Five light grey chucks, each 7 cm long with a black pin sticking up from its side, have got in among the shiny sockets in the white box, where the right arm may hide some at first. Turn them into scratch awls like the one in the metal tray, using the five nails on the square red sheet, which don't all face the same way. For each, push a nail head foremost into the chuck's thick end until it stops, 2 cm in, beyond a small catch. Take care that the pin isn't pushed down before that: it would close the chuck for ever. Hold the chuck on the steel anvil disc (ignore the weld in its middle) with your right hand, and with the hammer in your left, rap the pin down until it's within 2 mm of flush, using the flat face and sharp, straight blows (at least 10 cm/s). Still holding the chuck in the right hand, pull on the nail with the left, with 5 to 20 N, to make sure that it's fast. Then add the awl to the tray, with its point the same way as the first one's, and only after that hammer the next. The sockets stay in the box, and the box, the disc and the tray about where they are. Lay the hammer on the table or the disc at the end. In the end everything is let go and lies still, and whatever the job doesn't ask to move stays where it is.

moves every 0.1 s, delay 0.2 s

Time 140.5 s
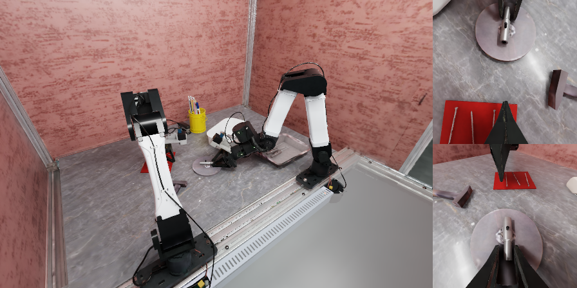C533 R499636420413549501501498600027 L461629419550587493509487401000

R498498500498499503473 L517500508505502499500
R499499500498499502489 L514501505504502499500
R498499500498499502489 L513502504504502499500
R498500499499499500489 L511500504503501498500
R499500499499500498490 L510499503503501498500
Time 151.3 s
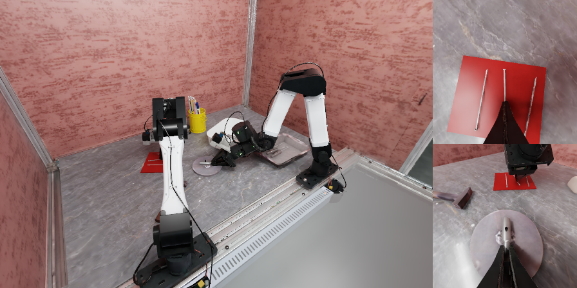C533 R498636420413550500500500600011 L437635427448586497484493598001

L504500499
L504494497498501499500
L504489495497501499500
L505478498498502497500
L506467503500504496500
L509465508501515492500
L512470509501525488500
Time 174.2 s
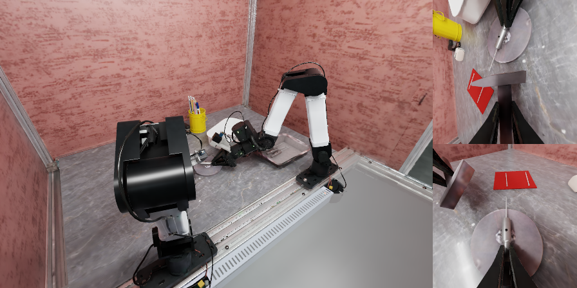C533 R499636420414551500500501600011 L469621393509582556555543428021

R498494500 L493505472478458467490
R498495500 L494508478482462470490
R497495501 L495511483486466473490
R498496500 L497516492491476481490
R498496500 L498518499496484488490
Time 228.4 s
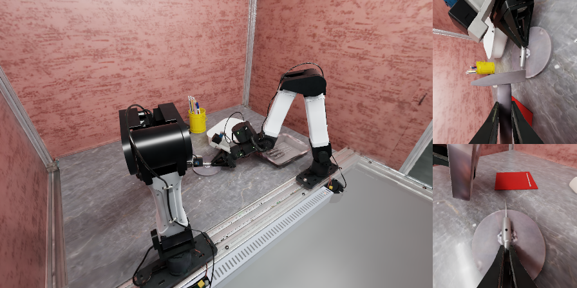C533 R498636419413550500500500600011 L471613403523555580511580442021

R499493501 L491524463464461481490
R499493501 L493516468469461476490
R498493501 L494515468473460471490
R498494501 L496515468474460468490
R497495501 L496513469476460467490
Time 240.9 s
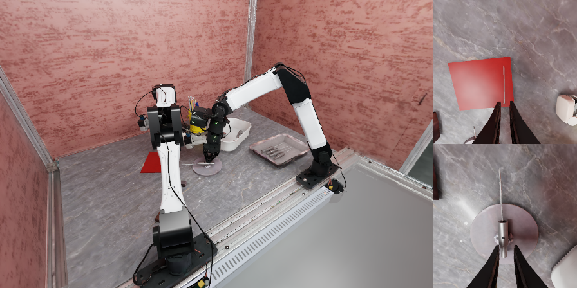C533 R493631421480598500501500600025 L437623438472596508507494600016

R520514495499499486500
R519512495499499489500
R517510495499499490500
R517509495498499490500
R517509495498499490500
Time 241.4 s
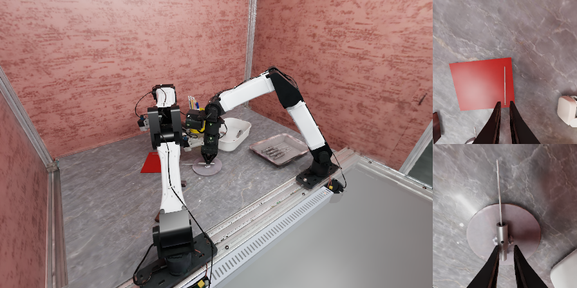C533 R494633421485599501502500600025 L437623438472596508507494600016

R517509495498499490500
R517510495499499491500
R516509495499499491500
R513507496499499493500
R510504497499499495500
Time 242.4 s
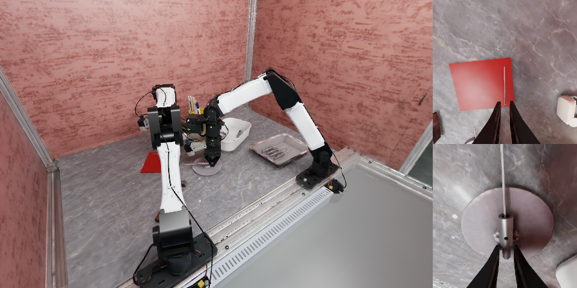C533 R498635419495600499501501600025 L437623438472596508507494600016

R498499500
R498498500
R498499500
R498499500
R498499500
R498499500
R498499500
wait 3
R500499500500500501474
R500499500500500500474
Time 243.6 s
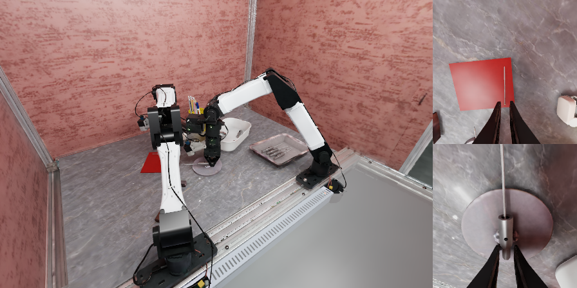C533 R498635420494600499500501600025 L437623438472596508507494600016

R500499500500500500490
R501499500500500500490
R501499500500500500490
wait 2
R503496500500500499490
R506493499500500498490
R511482499500503497490
R515471500500506497490
R520455501500512498490
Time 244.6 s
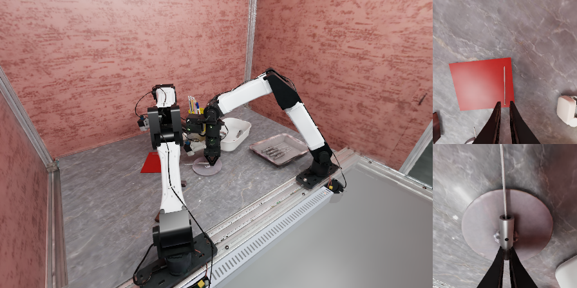C533 R498635419495600499500501600011 L437623438472596508507494600016

R520442503501517501490
R523445505501526503490
R527454507501534503490
R538474508501544501490
R549491510499552498490
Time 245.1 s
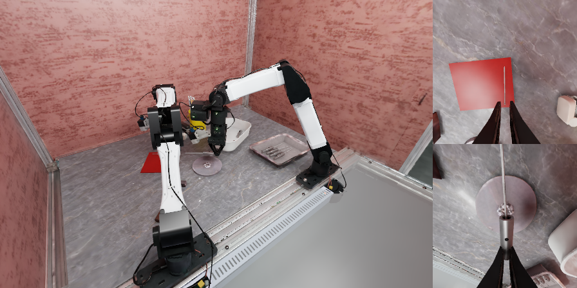C533 R504617418491600500518502598011 L437623438472596508507494600016

R556501511499558497490
R553501512500560498490
R550499512501561500490
R548498512502562500490
R549499511502562500490
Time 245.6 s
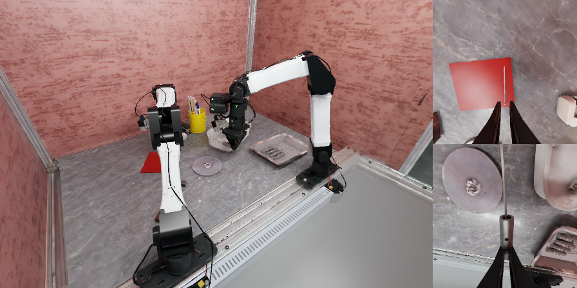C533 R525615420496600502573501569011 L437623438472596508507494600016

R550500511502562499490
R552501511502562499490
R553501511502562498490
R554501509502561497490
R555502508502561496490
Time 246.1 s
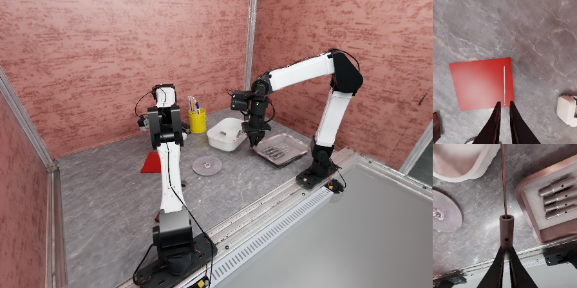C533 R543614422498600504600502504011 L437623438472596508507494600016

R556503508502561496490
R556503508502560496490
R547508509502552497490
R538514509502545498490
R525525507501530498490
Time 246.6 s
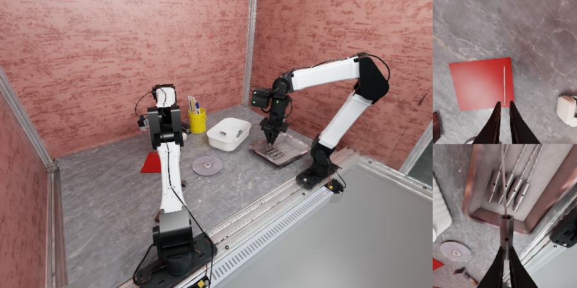C533 R560614426499600505578504438011 L437623438472596508507494600016

R514532507502519499490
R508535506502510499490
R506536506502506499490
R508530504501505497490
R510524501500504496490
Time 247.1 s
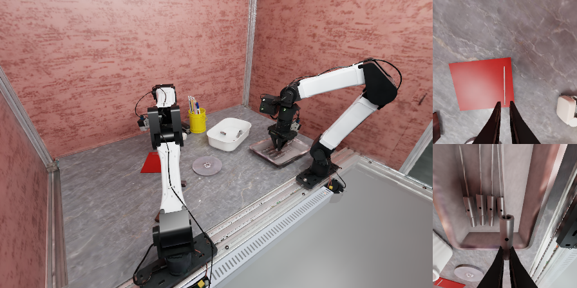C533 R566624426501600504562503421011 L437623438472596508507494600016

R509514501500504496490
R508509501501503496490
R508506502500503496490
R508506501500503496490
R509506501500503496490
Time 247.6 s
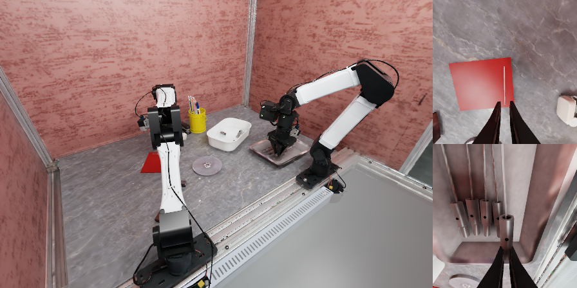C533 R567629426501600504561503421011 L437623438472596508507494600016

R509506500500503496490
R509505500500503496490
R506503501500502497490
R504501501
R502500500
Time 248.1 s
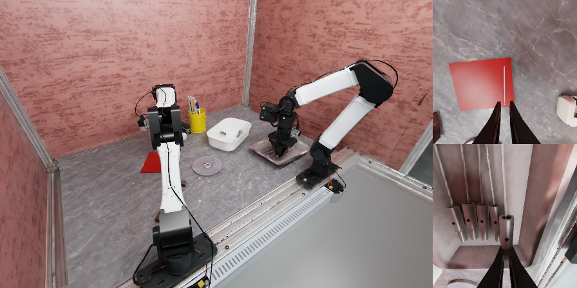C533 R568630427504600504559501420011 L437623438472596508507494600016

hold
hold
hold
R499502500500500501490 L502504501501500497500
R497505502501500501490 L503508501501501494500
R497510502 L504516500500501489500
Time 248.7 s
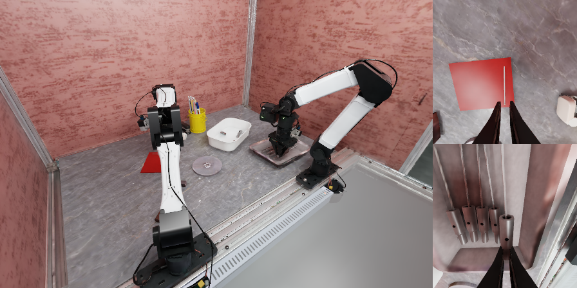C533 R569630427505600504559501419011 L437623438472596509507493600016

R496513504 L502518498500501486500
R496514503 L499520497499501485500
R496512503 L499525496498501485500
R497509502501499502490 L501525496497501487500
R498506502 L503521496497502489500
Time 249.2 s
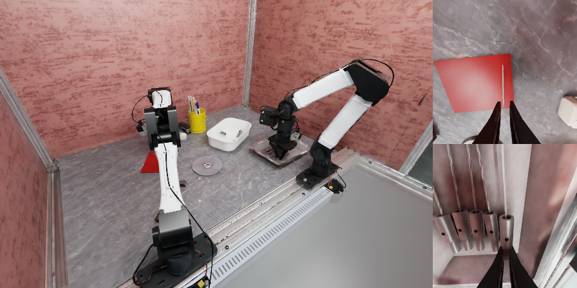C533 R569635427506600504559500419011 L436630438486599509505491599016

R497503502 L503512499499502492500
R497502502 L502508498499502494500
R497501502 L501505496498501496500
R497501501 L501504494498501497500
R498500501500500500514 L501504494497501498500
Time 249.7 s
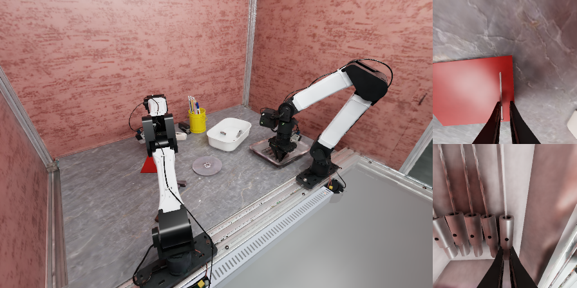C533 R569636427505600504559500419011 L436636439495599509505491599016

R499498500499500500510 L501503493497501498500
R501497499499500499508 L501501494
R501494499 L501501495
R503489497498500498500 L501501495
R505483496498500497500 L501501495
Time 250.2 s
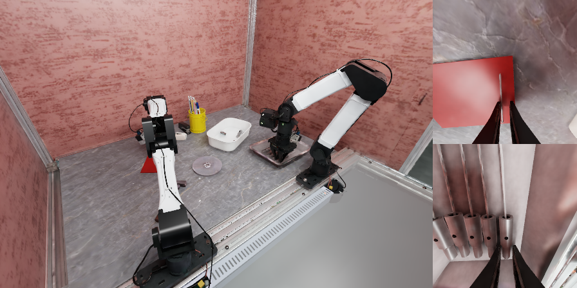C533 R570637427506600504559500419021 L436637439496600509505491599017

R499469503 L500501496
R493457511 L500501498
R482449525
R476448535500497499500
R471460544501492497500
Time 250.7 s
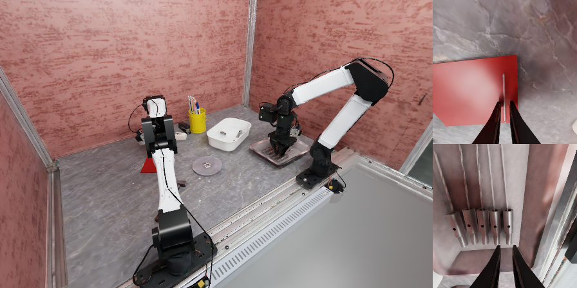C533 R567626430506600504557500418021 L436637438497600507506493600017

R469471549503487497500
R467484552504482495500
R465491555505478494500
R463494557506475493504
R464495557506474493500
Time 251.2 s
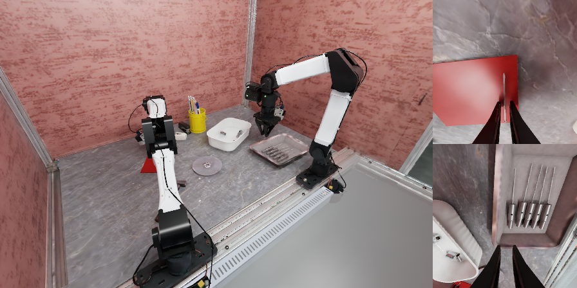C533 R552616451508599509566501425021 L436637438497600507506493600017

R463494558506474493505
R463495558505474493500
R465500553504477495500
R469505547504480496500
R480508532502486496500
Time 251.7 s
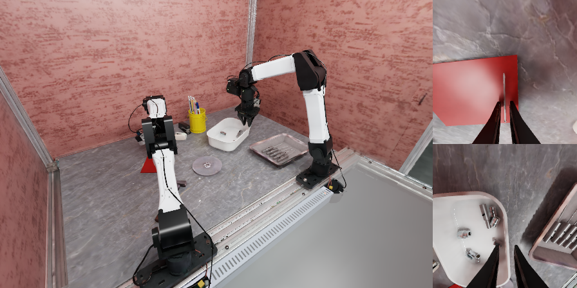C533 R534616474509598519585502447026 L436637438497600507506493600017

R487508521501491497500
R494504510500495498500
R497500505500497499500
R498497504
R498497504
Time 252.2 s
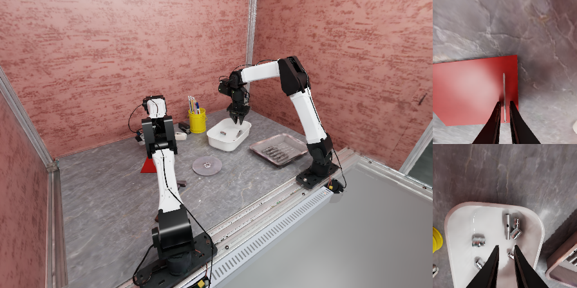C533 R529620482510597521590500456026 L436637438497600507506493600017

R498497504
R498498503
hold
hold
hold
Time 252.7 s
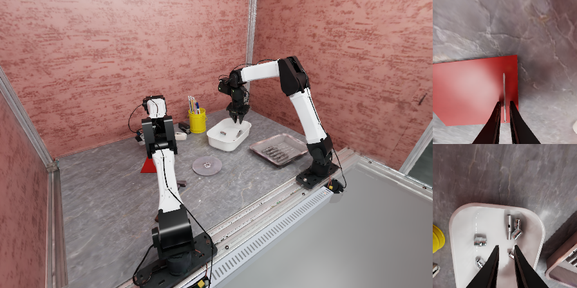C533 R529619483510597521591500457026 L436637438497600507506493600017

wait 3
R500504506501500501500
R500509511502500502500
R503519519502500502500
R507528524502499502500
R509533519
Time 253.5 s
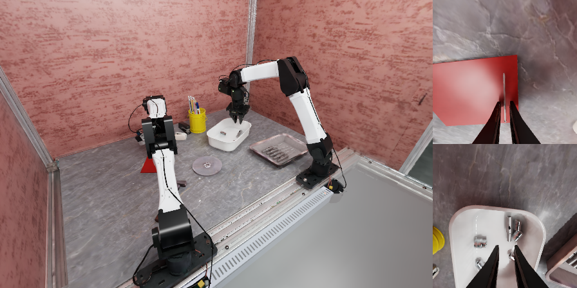C533 R529620485509597522590501457026 L436637438497600507506493600017

R509534512500499500500
R504525504499499500500
R501518500
R500511499
R501508498
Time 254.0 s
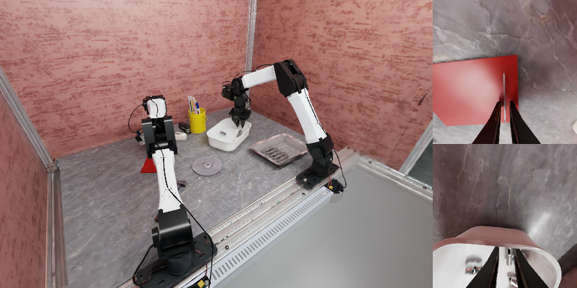C533 R533630490510597522590500457026 L436637438497600507506493600017

R500505499
R500505498
R501505498
R501505498
R501504498
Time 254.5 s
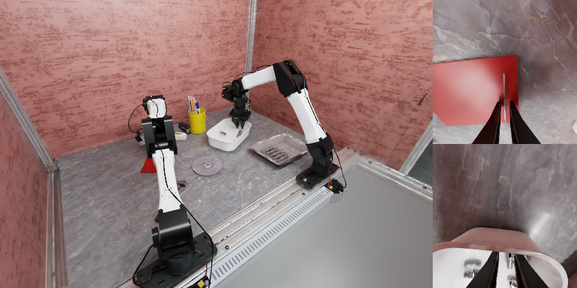C533 R533631490510597522591500458026 L436637438497600507506493600017

hold
hold
R498499499
R498498499
R499498499
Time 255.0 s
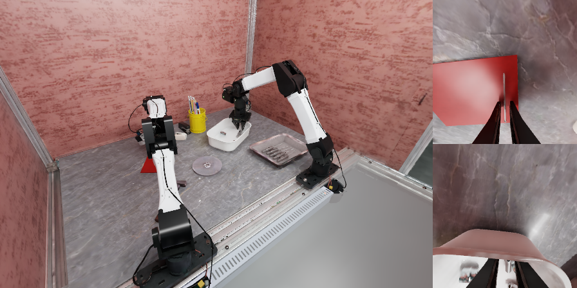C533 R533633490510597522591500458026 L436637438497600507506493600017

R499498499
R499498499
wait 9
R499501501
R498504502
R498507502
R498510502
R498511502
R499514501
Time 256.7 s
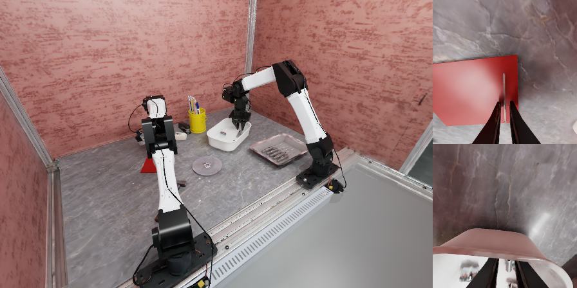C533 R533633490509597522591501458026 L436637438497600507506493600017

R501516499
R501516498
R500513499
R499509501
R499509501
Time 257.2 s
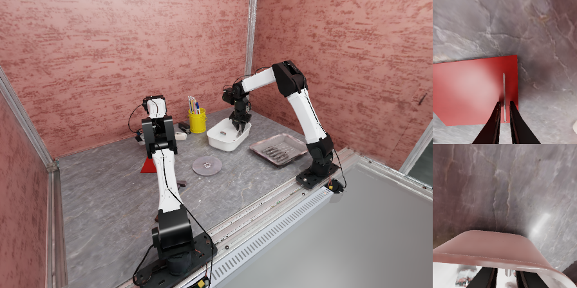C533 R533635490509597522591501458026 L436637438497600507506493600017

R499509500
R500508500
R500507500
R500507499
R501505499
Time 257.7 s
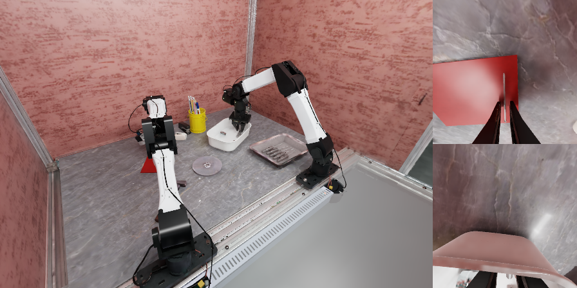C533 R533635490509597523591502458026 L436637438497600507506493600017

R501503499
hold
hold
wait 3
R500499500500500499473 L500500500500500500483
R500500500500500499473 L500500500500500500483
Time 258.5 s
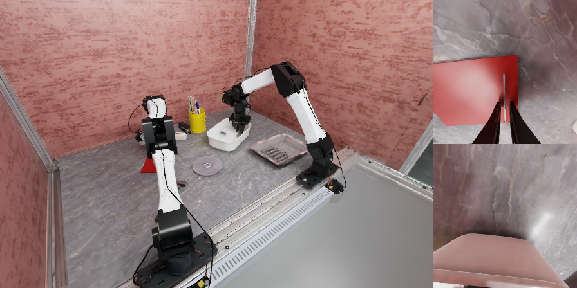C533 R533637490509597522591501458026 L436637438497600507506493600017

R500500500500500499485 L500499498500500500495
R501499500500500499485 L500499498
R503496498499500498485 L500498499
R505493496498500497490 L500497500
R506481493497500497490 L499494500501500501500
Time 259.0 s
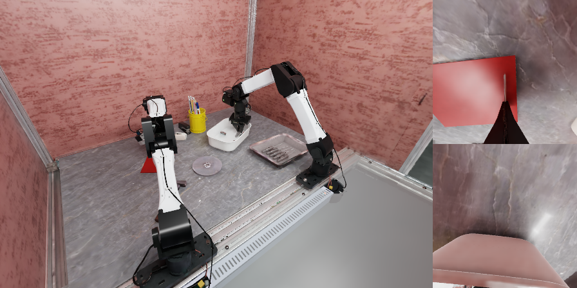C533 R533637490509597522591501458016 L436637438497600508506492600001

R506469492497500497490 L499491500
R501453495 L499484493502500501500
R498441496 L499477487503500501500
R488439493502493503490 L500469477503497501500
R481442487503487505490 L498464477506494502500
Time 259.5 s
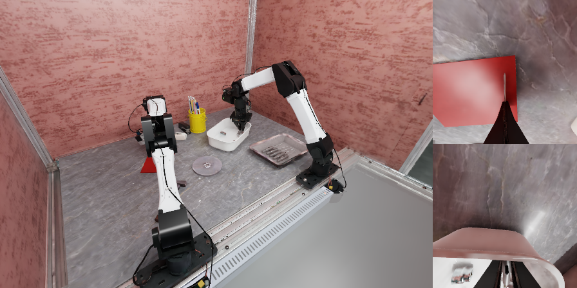C533 R534630488513598517590495458016 L437637435497600505506495600001

R471455470502472505490 L497461475507489502500
R460464459502460506490 L496458474509484503500
R456472449500450506490 L496460480509484503500
R457480444499445505490 L497465485508485503500
R457484445499443505490 L497472496507490502500
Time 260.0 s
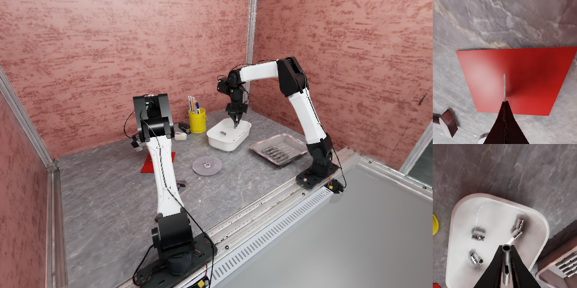C533 R524618477505598520599497489016 L439632419498600500495500600001

R457484447499442506490 L498477500506493502500
R456482447500442507490 L498479503506496502500
R456481447501442508490 L498479502506497502500
R457481446502441509490 L498478502506498502500
R457481445502441509490 L498477503506498502500
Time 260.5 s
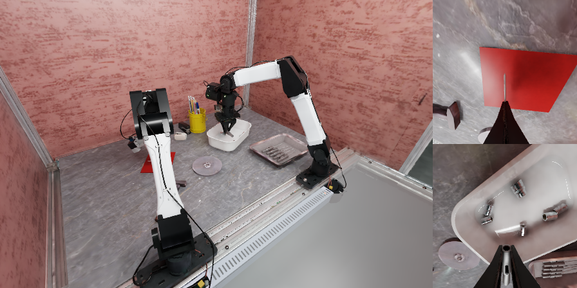C533 R511619455494599513583498556016 L439631417497600501487498599001

R457481445502441509490 L498477504506499502500
R455480446502441510490 L498483503504499501500
R452487451502448511490 L498492501
R451497456503456511490
R459518463502470508490
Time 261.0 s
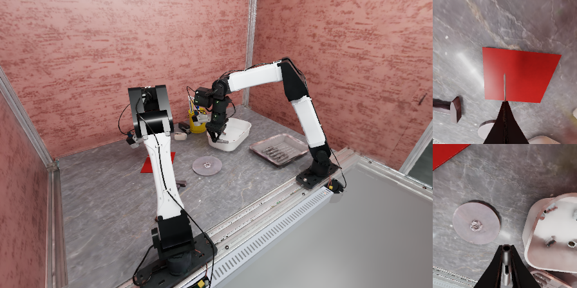C533 R497616434482598505527500596016 L438625418495600507486493599001

R465530467501482506490
R475527475500491505490 L501502500
R484522480499495503490 L501502500
R490510488499498503490 L501502500
R491502494499499504490 L501503500
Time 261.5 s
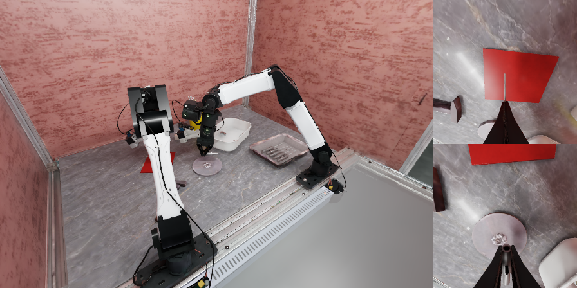C533 R488628422481598501501499600016 L438624418495600507485493599001

R492497497499499504490 L502503500
R493497497499499504490 L502505499
R494497497499500503490 L501505499
R494497497499500503490 L501504499
R495497497499500503490 L501504499
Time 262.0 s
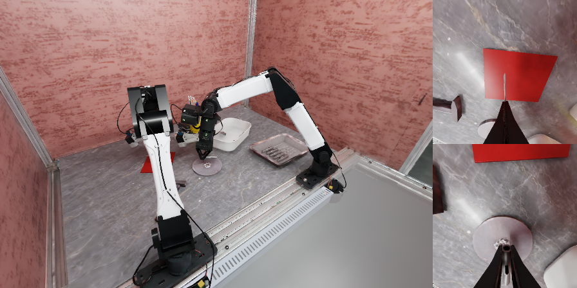C533 R487629421480598501501499600016 L438624418495600507485492599001

R496497497 L501504499
R498498497 L501503500
R499497497 L501502500
R500497498
R500496499
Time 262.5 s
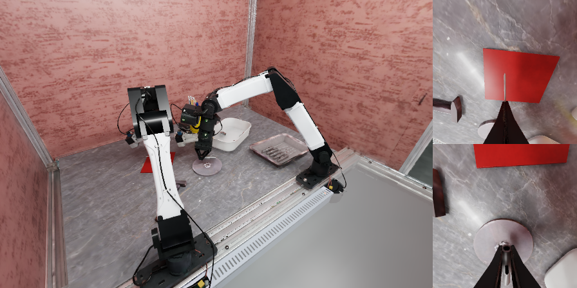C533 R486629421478598500501500600016 L438625418495600506485493599001

R500496500
R500496500
R500496501
R500496501
R500496500
R500496500
R499496500
R499496501
R499497501
R499498500
hold
